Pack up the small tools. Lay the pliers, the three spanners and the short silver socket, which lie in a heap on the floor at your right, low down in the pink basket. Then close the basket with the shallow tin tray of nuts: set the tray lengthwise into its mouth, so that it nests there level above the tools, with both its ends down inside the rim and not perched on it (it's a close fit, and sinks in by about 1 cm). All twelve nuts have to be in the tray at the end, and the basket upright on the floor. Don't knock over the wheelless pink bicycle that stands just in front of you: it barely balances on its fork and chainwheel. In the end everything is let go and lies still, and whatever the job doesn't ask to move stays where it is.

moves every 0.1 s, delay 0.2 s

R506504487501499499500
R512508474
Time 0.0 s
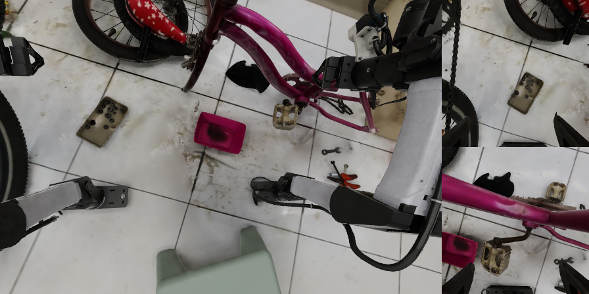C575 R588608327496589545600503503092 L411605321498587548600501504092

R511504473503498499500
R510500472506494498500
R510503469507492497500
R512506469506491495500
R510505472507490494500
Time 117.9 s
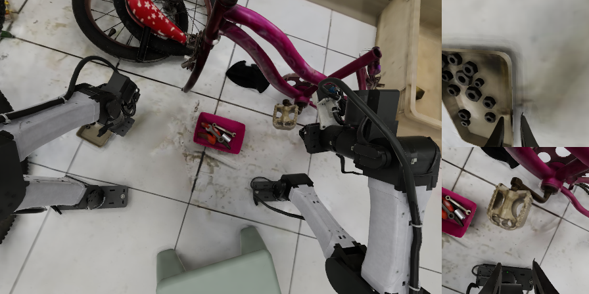C575 R578624297500590545598491517031 L436679312477597512585526454016

R498498497 L499503499
R498498498
R498498498
R499498498
R499498498
R498498497
R498498497
R498498498
R498498498
R498498497
R498498498
R498498498
R498498497
R498498497
R498498498
R498498498
R498498498
R499498497
R499498497
R498498498
R498498498
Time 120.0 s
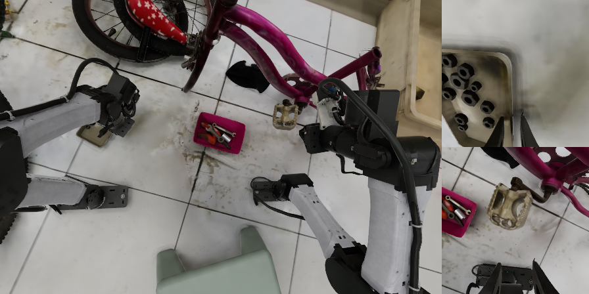C575 R578624297500589545598492517031 L435680312477597511585526454016

R498498498
R498498498
R498498499
R498498499
R498498498 L500500500500500500484
R498498498 L500500500500500500484
R498498498
R498498499
R498498499
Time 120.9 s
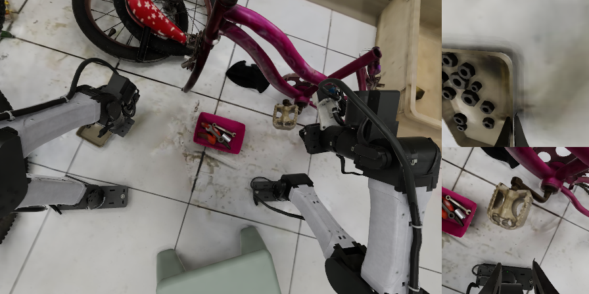C575 R578624297500589545598492517031 L435680312476597511585526454003

R499498499
R499498499
R499498499
R499498499
R499498499
R499498499
R499498499
hold
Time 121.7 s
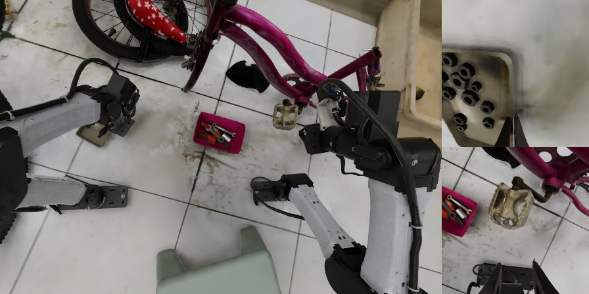C575 R578624296499589545598492518031 L435680312477597511585526454003

hold
hold
L504482509504500498498
L507464519509500496498
L508451520511501496498
L508443522512501495498
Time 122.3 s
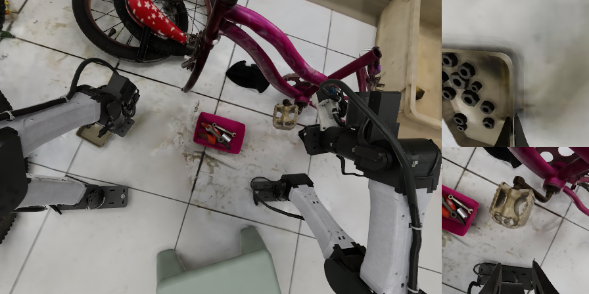C575 R578624296498590545598493518031 L435679311476597509585525453003

L509443514509506497498
L511445508507512498498
L522449504506517498498
L532451501506521498498
L542461498505521497498
